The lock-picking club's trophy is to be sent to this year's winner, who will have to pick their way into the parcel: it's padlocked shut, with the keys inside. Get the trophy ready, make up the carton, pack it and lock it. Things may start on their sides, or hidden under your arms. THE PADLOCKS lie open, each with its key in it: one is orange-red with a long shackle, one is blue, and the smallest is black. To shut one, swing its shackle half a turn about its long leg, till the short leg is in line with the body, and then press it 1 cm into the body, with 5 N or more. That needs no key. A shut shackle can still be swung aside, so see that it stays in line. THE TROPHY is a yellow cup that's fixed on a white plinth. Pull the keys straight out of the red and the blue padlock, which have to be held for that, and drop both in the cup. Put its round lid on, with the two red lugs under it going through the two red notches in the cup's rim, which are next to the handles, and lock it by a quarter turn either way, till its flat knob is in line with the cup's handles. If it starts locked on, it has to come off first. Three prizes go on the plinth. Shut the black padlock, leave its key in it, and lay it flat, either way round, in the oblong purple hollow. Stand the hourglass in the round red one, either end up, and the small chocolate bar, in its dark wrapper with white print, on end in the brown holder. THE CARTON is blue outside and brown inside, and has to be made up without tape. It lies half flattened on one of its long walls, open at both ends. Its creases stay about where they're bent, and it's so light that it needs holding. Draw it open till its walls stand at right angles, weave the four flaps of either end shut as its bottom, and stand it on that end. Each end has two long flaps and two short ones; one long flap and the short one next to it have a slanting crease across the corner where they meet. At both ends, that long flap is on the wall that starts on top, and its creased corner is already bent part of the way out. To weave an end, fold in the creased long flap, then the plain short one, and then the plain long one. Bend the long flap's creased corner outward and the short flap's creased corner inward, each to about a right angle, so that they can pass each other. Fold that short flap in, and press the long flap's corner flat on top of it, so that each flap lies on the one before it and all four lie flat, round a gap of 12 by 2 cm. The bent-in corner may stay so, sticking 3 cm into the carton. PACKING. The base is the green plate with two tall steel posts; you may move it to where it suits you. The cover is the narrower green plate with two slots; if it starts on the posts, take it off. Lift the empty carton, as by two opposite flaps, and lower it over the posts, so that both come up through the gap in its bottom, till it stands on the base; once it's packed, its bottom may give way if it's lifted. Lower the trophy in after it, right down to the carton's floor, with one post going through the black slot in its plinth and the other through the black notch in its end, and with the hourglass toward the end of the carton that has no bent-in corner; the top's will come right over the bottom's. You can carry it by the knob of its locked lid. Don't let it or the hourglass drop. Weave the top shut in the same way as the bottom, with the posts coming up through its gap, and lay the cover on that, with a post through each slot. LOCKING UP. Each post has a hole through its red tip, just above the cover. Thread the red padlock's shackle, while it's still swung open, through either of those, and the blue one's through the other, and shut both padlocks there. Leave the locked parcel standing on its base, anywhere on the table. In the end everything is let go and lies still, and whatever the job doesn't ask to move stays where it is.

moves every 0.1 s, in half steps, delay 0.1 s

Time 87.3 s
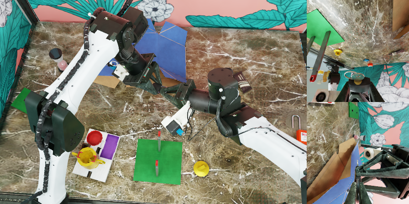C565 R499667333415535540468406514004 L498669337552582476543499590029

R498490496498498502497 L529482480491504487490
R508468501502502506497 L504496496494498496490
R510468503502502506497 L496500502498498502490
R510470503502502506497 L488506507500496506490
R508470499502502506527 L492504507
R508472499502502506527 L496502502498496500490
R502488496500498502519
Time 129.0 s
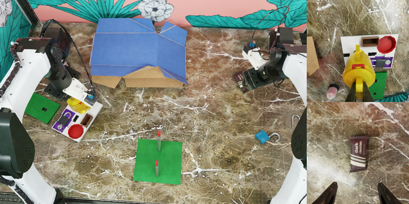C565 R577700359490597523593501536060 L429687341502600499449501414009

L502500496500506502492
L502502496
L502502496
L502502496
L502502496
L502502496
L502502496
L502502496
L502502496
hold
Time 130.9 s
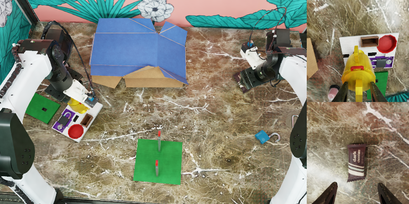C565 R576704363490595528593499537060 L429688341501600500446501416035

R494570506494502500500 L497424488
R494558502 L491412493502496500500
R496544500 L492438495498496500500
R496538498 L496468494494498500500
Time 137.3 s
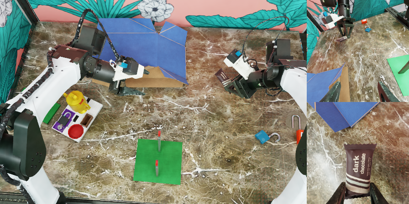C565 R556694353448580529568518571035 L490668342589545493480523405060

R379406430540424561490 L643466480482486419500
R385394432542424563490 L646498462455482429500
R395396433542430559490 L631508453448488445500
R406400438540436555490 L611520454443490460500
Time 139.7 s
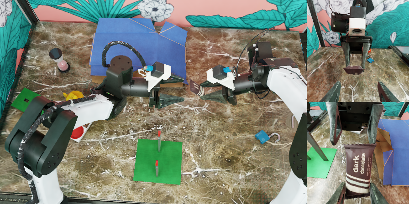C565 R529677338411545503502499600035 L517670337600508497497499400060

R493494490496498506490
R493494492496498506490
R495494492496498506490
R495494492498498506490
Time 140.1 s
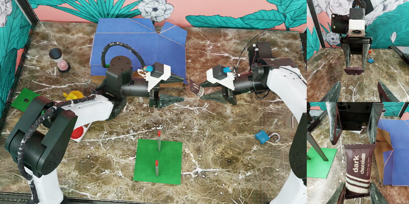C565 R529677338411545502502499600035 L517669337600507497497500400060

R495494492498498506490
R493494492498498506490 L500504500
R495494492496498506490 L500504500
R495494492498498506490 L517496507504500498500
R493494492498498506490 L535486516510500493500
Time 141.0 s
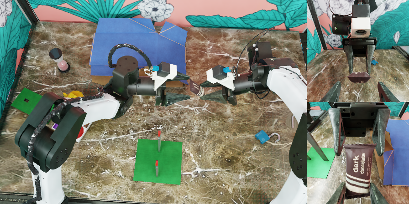C565 R529677338411545502502499600035 L522670339600506498498504400060

R495494492498498506490 L526484502
R495494492 L516488503
R495496492 L510498499496500500500
R495496492 L506506496492502503500
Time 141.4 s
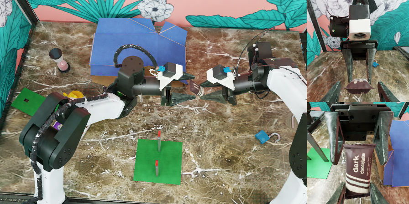C565 R529677338410544502502499600035 L525670339600505498498505400060

R495496492 L506506496492504503500
R495496492 L506506494494504502500
R495496492 L506504496494504502500
R498498494 L506502496
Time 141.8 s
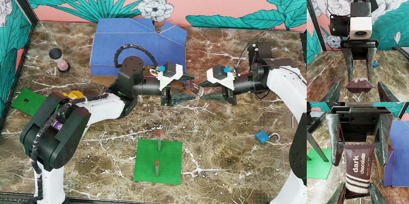C565 R529677338410543502502499600035 L525670339600506498498504400060

R498498494 L506502496
R500500496 L506502496
R500500496 L506500496
R500502496 L506502496
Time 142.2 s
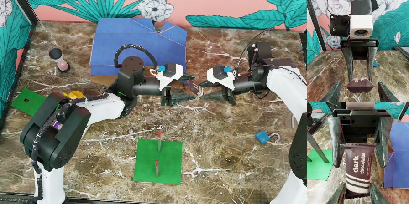C565 R528676338409542502501499600035 L525670339600506498498504400060

R500502496 L506502496
R500502496 L506502496
R500502496 L506502496
R500502496 L506502496
R500502496 L506500496
L506498496
L506494496
L504496498
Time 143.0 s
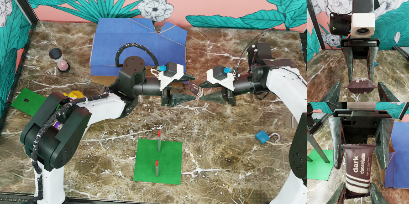C565 R528677337409542501501500600035 L526671339600507497497502400060

L502496498
hold
hold
R500498498 L500498496502502498460
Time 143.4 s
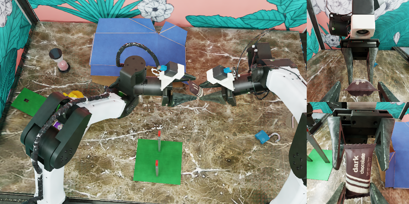C565 R528677337409542501501500600035 L526671339600507497497501400060

R502496498498498500490 L500498496502502498460
R502496498 L500498496502502498478
R500496498 L500498500502500500486
L498496502504498500486
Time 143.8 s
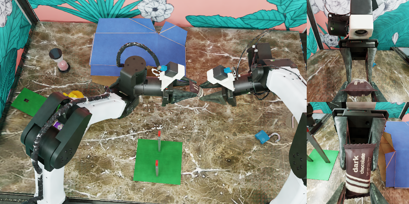C565 R528677337409542501501501600035 L526671338600507496496500400035

R498498502502500500490 L498498504504498500486
R500498502502500500522 L498498504
R500498502502500500522 L498498504
R500498502502500500516 L498498504
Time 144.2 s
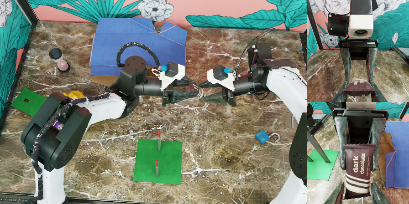C565 R528677337409542501501501600048 L526671338600507496496500400035

L498498504
L498498504
L498498504
R500500496496500498500 L498498502
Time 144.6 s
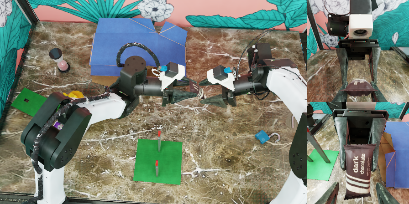C565 R528677337409542501501501600056 L526671338600507496495501400035

R499500490492500499500 L500498500
R525488488488502499500 L472492500498498500490
R551476488486504499500 L444486504496494500490
R571476509484512499500 L422496503477480510490
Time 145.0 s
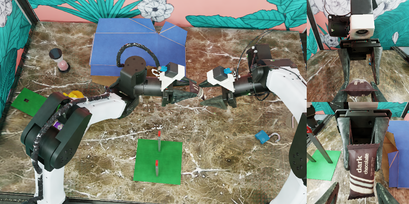C565 R529676335409542499501504600056 L526672338600507496496501400035

R585484534480522501500 L410494500461468517490
R584518552468532498500 L415490488445458522490
R581544567458540495500 L418498480432452527490
R577550569444548496500 L422504477426448527490
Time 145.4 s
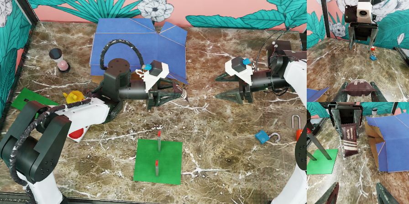C565 R541674341410542506513512598056 L513672338598516509512484402035

R579548571438554496500 L420512477422444529490
R581548571432558497500 L418516478422440529490
R583548570428560497500 L412522476422438531490
R585552566424560497500 L406526474426434531490
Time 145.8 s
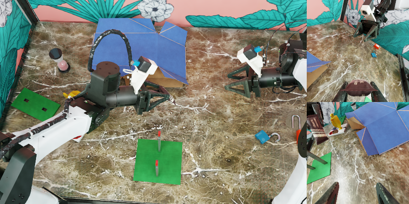C565 R552680350412544516535540585056 L503669334591533525538458418035

R585552564422560497500 L402532475426430533490
R584554558420560497500 L398534477430426535490
R584554554418562498500 L396530477434424535490
R584554550416562498500 L394530479438422538490
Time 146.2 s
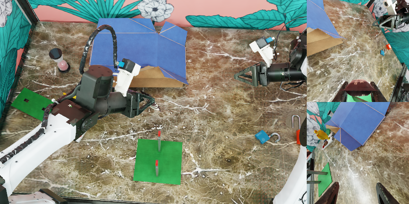C565 R563686360416549523553566552056 L490672331574557536567444451035

R586554548414562498500 L394532477443420540490
R580550551418560500500 L390528475449418544490
R571548547422558501500 L386526474455414545490
R551538537438546502500 L384518470463414547490
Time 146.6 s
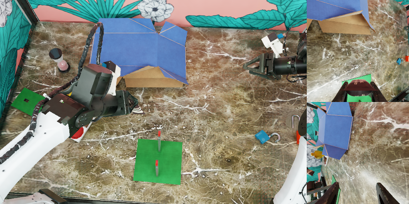C565 R573692369422557526560579509056 L476675329547578541587452493035

R536530530454536503500 L380514470469414550490
R525524516472522500500 L378514472478412554490
R519520513484514499500 L376514472482412557490
R519518507490508497500 L374514475490414561490
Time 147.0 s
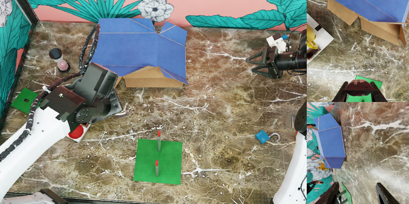C565 R577695374423559526557581484056 L463676327513590541591472532035

R519518507494506494500 L370508475499416566490
R519516507496504494500 L370502479509420570490
R518514505498504494500 L373496483519424573490
R518514505498504494500 L377502484527432572490
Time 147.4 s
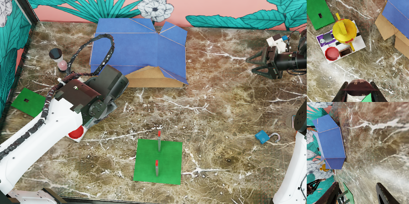C565 R577695374423559526556581481056 L449679325473589537577496564035

R518514505498504494500 L383506486533440570490
R518514505498504494500 L409506486530452552490
R518514505498504494500 L435502486525462536490
R518514505498504494500 L465496490517476517490
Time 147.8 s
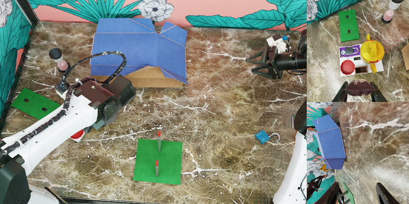C565 R577695374423559526556581481056 L437682326444575535556503583035

R518514505498502494500 L479500489511484507490
R518514505500502494500 L483500487503492508490
R518514505499502492500 L481500487501494510490
R518514505499502492500 L481500485499496512490
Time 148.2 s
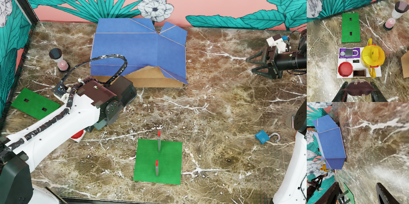C565 R577695374423559526555581480056 L437682326442573536550497587035

R518516505499502492500 L479498483497498512490
R518514505499502492500 L479500483497498512490
R518514505499502492500 L479500483495498514490
R518514505499502492500 L479498481495498514490
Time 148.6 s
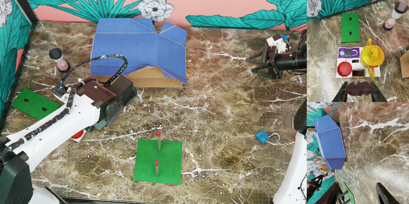C565 R577695374423559526555581480056 L437682327442573536549496587035

R518514505499502492500 L479498481495498514490
R518516505499502492500 L477498482495498514490
R516514505500502494500 L477498482495498514490
R514512503 L477500482495498514490
R510508503 L477500482495498514490
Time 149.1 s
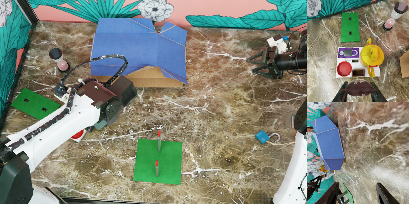C565 R578696374424560526556580480056 L437682327442573537549495587035

R508506503 L477498482495498514490
R508506503 L477500482495498514490
R508506503 L477500482495498514490
R508506503 L477498482495498514490
R508506503 L477498482495498514490
R508504503 L477500482495498514490
R506504504 L477498482495498514490
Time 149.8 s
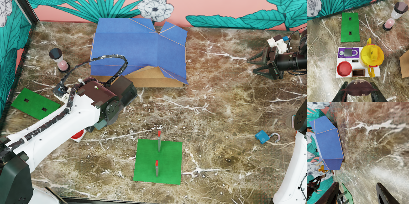C565 R578697374425561526557580479056 L437682327442573537549495587035

R504502504 L477498482495498514490
L477498482495498514490
L477500482495498514490
L477500482495498514490
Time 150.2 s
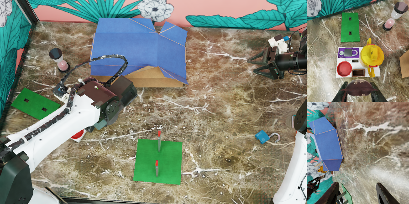C565 R579697375425561526557579479056 L437682327442573536549495587035

L477498484495498514490
L479496483495500514490
L468494478493500521490
L458492471490498527490
L460492473490498527490
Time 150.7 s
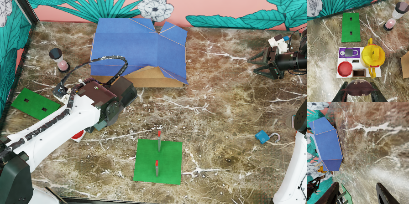C565 R579697375425561526557579479056 L437682326441572536549496587035

L466492476492498523490
L481496487497500512490
L496498496498500504490
L496500498
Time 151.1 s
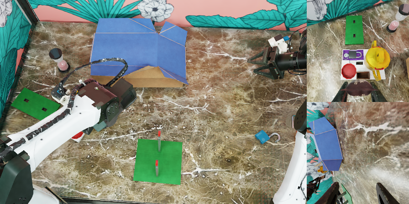C565 R579697375425561526557579479056 L435682325438571535548499588035

L494498496
L494498494
L494498494
L492498495496500506490
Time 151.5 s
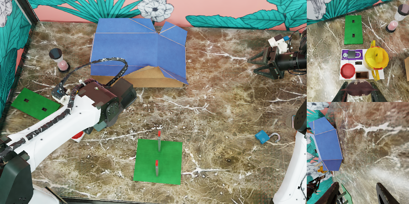C565 R579697375425561526558579479056 L435682325439571535548498588035

L492498495496500506490
L491498493496500506490
L491498493496500506490
L491498493496500506490
L491498493496500506490
L491498493496500506490
L491498493496500506490
L491498493496500506490
L494498494
L494498496
L494498498
L496498498
